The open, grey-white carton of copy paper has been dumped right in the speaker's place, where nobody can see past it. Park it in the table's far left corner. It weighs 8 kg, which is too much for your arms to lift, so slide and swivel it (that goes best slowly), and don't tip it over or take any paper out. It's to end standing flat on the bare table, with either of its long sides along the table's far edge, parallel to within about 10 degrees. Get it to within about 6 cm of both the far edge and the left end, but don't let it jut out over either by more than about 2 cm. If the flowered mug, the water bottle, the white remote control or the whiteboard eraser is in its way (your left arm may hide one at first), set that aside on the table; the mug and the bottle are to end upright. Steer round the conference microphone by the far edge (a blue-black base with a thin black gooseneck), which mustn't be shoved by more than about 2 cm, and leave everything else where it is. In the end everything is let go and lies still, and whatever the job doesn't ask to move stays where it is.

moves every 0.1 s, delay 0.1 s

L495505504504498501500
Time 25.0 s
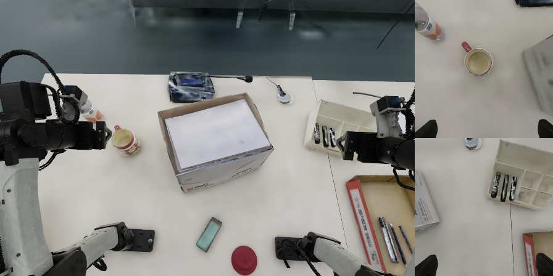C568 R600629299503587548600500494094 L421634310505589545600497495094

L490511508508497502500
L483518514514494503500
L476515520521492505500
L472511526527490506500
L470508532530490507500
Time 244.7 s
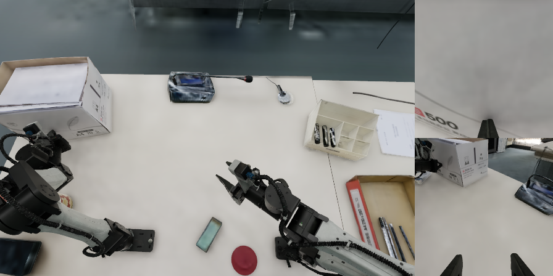C568 R513654289426528561564501577046 L350686335460528587591498542000

L501488516504505505500
L501488516504505505500
L501488516504505505500
L501487517504505504500
L502487517505505504500
L502487518505506505500
L502486519505506505500
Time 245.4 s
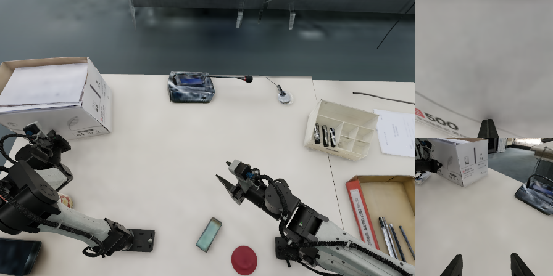C568 R513654289426528561564501577046 L350686335461528588591499541000

L501486521505506505500
L501485523505505505500
L501485524505506505500
L500485525504506505500
L500485526504506505500
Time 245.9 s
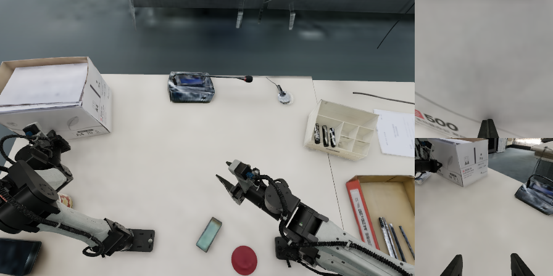C568 R513654289426528561564501577046 L350686335462527589592498540000

L501485526504506505500
L501484529504506505500
L500485528504506505500
L501485528504506505500
L503485527504506505500
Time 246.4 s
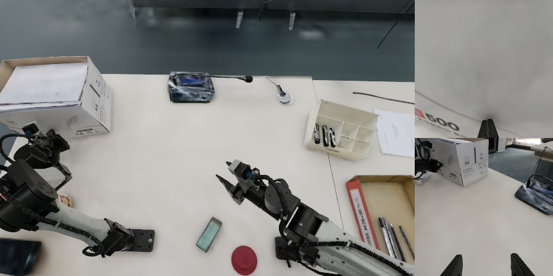C568 R513654289426528561564501577046 L349686336462527589592499539000

L504485527504507505500
L504485528504507505500
L503485528504507504500
L504485528504507504500
L505485528504507504500
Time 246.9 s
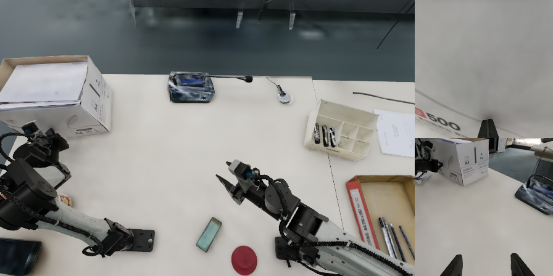C568 R513654289426528561564501577046 L348686337463527589592499539000

L505484528504507504500
L506484528504507504500
L506484529504507504500
L506485529504508504500
L506485530505508504500
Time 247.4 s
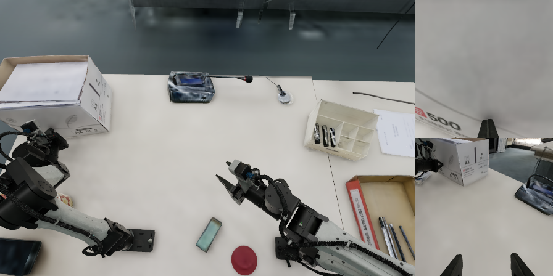C568 R513654289426528561564501577046 L347686338463527589592499539000

L508484532505508505500
L506485531505508504500
L507484531504508504500
L509484533505509505500
L507484532505509504500
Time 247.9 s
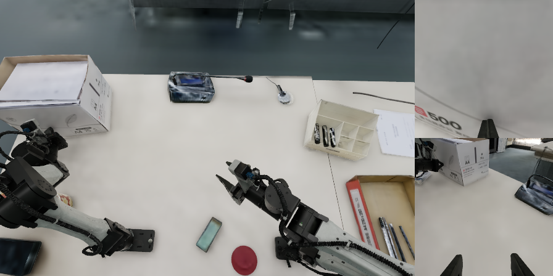C568 R513654289426528561564501577046 L346687339463527589592499538000

L508484532505509504500
L510484531504509504500
L510484532504509504500
L510484532504509504500
L510484533505509504500
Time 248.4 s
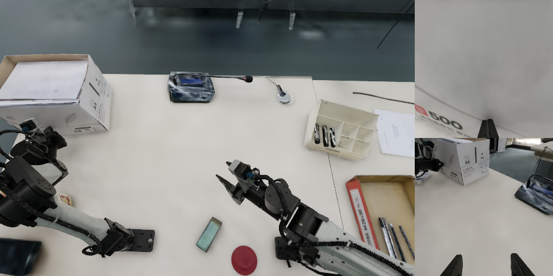C568 R513654289426528561564501577046 L345687340464527589592499538000

L510484533505509505500
L512484533505509505500
L513484532505510505500
L513484533505510504500
L513484533505510504500
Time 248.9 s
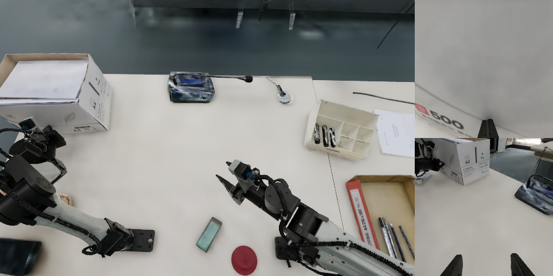C568 R513654289426528561564501577046 L344687341464528589593499538000

L513484533505510504500
L514484533505510504500
L515484533505510505500
L515484534505510504500
L515484534505510504500
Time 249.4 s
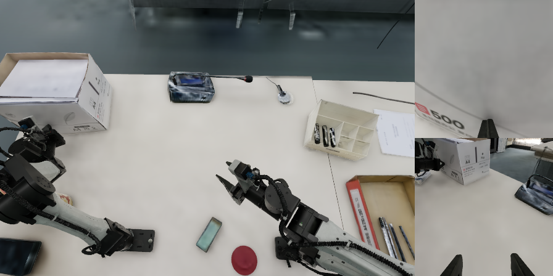C568 R513654289426528561564501577046 L343687342465527589593499537000

L515484535504510504500
L516484535504511504500
L516484535505511505500
L517484535505511505500
L519483537505512505500
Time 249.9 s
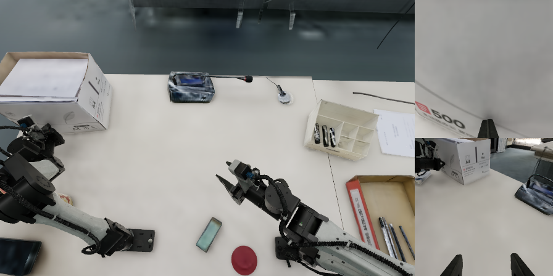C568 R513654289426528561564501577046 L342688343465528589593499537000

L517484535505511505500
L518484534505511505500
L519483532505510505500
L500500500500500500500
hold
L502500501
L503499500
L503499499
L503499499
L504499498
L504499497
L504498496
L505498495
L505498495
L505498495
L505498495
L505498495
L505498495
L505498495
L505498495
L505498495
L505498495
L507497485
L510495474
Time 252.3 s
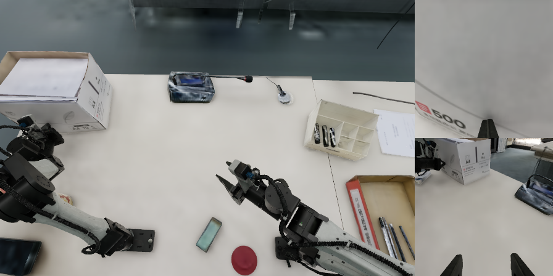C568 R513654289426528561564501577046 L342688343465528589593499536000

L524492475500502500500
L533480481502502502500
L525473490504502504500
L526473496504502504500
L527477499504502504500
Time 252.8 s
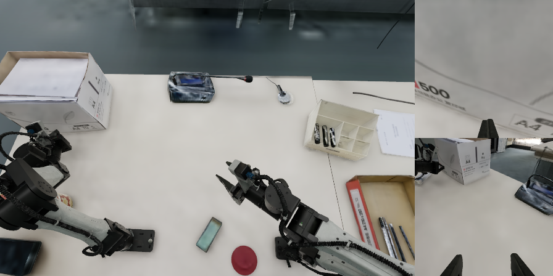C568 R513654289426528561564501577046 L351690338470533590594496533000

L530481497503501503500
L521480496504499503500
L509482500504497504500
L500484503504496504500
L498487504504495503500
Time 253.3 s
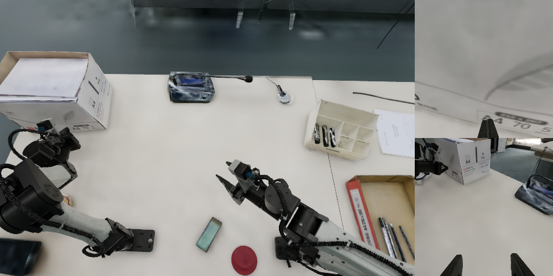C568 R513654289426528561564501577046 L362688340476533591596496527000

L497488505504495503500
L493489505504495503500
L490490505503495502500
L488491504503495502500
L488493504503495502500
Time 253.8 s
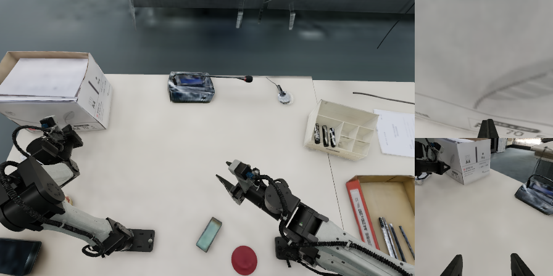C568 R513654289426528561564501577046 L363687342476532592596497526000

L490496503502495501500
L490497503502495501500
L491494502503495501500
L491493500503495501500
L491493500503495502500
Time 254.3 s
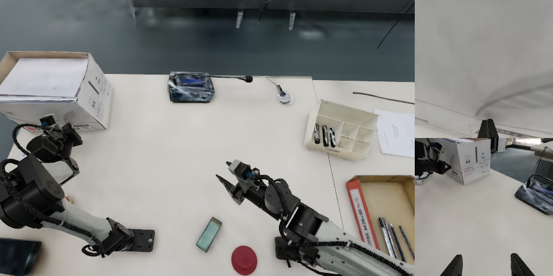C568 R513654289426528561564501577046 L363688344476532592596497526000

L491493500503495502500
L491493500503495502500
L492493500502496502500
L494493500502497502500
L496495500
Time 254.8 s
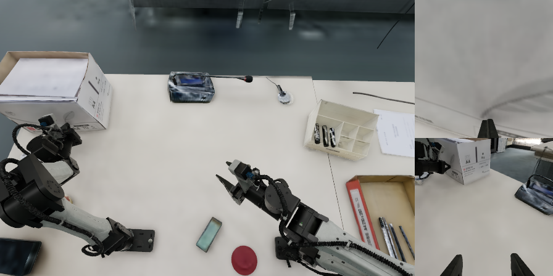C568 R513654289426528561564501577046 L361688344473531591596497529000

L498496500
L500498500
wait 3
L504494508502502501500
L507490516503503502500
L509487518504503503500
L510485520505504504500
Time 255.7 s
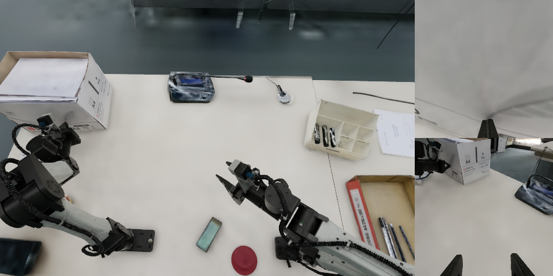C568 R513654289426528561564501577046 L360687344471529591595498531000

L510484520505504504500
L511484520505505504500
L511484520505505504500
L511484521505505504500
L511484521505505504500
L511484521505505504500
L511484521505505504500
L510484521505505504500
L511484521505505504500
L510484521505505504500
L510484521505505504500
L510484521506505504500
L511484521506505504500
L510484522506505504500
L510484522506505505500
L510484522506505505500
L510484522506505505500
L510484522506505505500
L510484522506505505500
L510484522506505505500
L510484522506505505500
L510484522506505505500
L511484523506506505500
L511484524506506505500
L511483525507506505500
L511483526507506506500
L511483528507506506500
L511482530507506506500
L511482532507506506500
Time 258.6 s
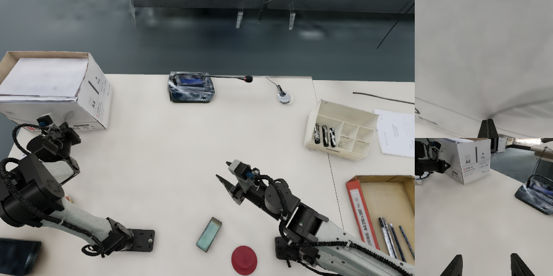C568 R513654289426528561564501577046 L360687344470529591595498532000

L511481533507507505500
L511481533506507505500
L511481534506507505500
L511481534506507505500
L511481535506507505500
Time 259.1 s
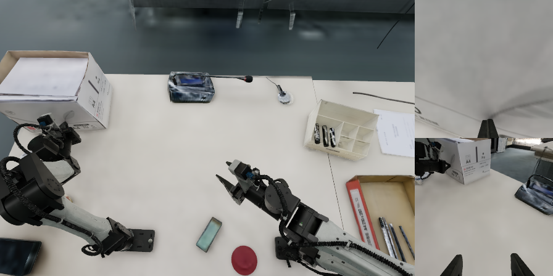C568 R513654289426528561564501577046 L359687345469528591594499533000

L512481535506507505500
L512481535506508505500
L513481535506508504500
L513481536506508504500
L513480536506508504500
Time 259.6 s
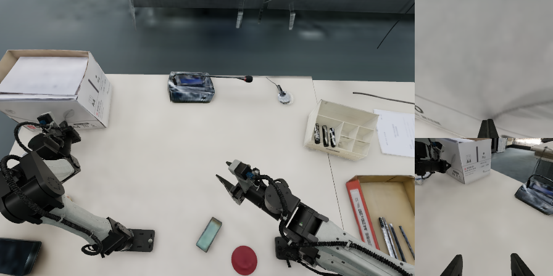C568 R513654289426528561564501577046 L358687346468528590594499534000

L514480536506508504500
L514480536506509504500
L514480536506509504500
L515480536506509504500
L515480536506509504500
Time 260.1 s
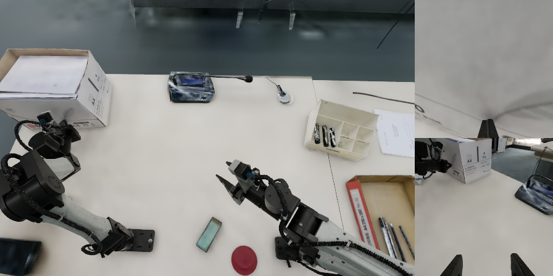C568 R513654289426528561564501577046 L358687347467528590594499535000

L515480536506509504500
L515480537506509504500
L515480537506509504500
L516480537506510504500
L518480539506511504500
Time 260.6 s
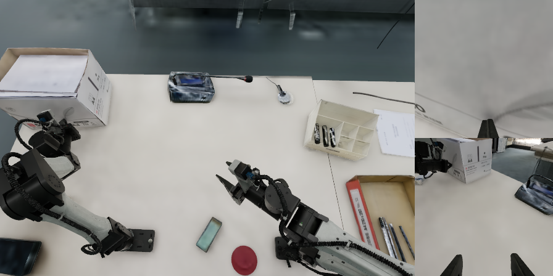C568 R513654289426528561564501577046 L357687348466528590594499535000

L516480539506510504500
L516480539506510504500
L517480538506510504500
L518480537506510504500
L518480537506510504500
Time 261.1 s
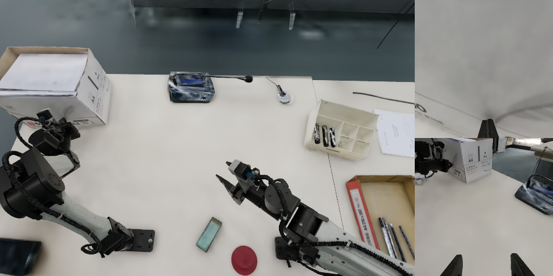C568 R513654289426528561564501577046 L356687349466528590593499536000

L518480537506510504500
L518480538506510504500
L518480538506510504500
L518480538506510504500
L521480541507511504500
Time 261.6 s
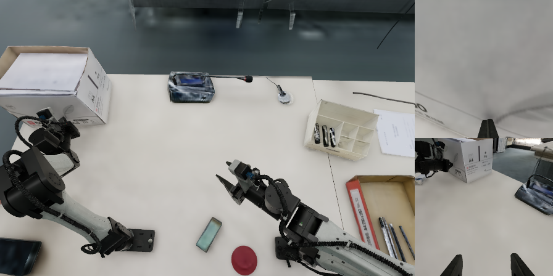C568 R513654289426528561564501577046 L356687350465528590593499536000

L519480540506510504500
L519480540506510504500
L522480542506511504500
L520480541506511504500
L520480541506511503500
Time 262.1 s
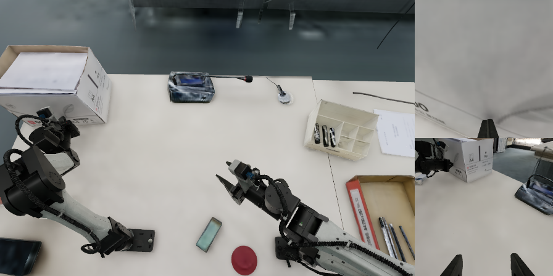C568 R513654289426528561564501577046 L355688351464528589593500537000

L523480544507512503500
L520480542507511503500
L521480541507511504500
L522480540506512504500
L523480541507512504500
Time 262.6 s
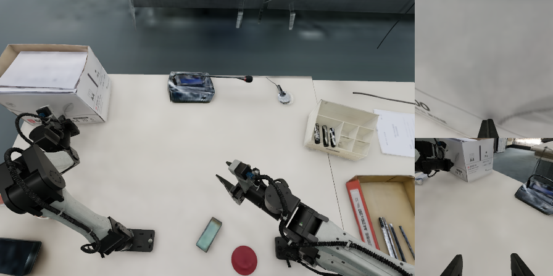C568 R513654289426528561564501577046 L354688353463528589592500538000

L522480541506512503500
L523480540506512503500
L524480540506512503500
L524480540507513503500
L525480540507513504500
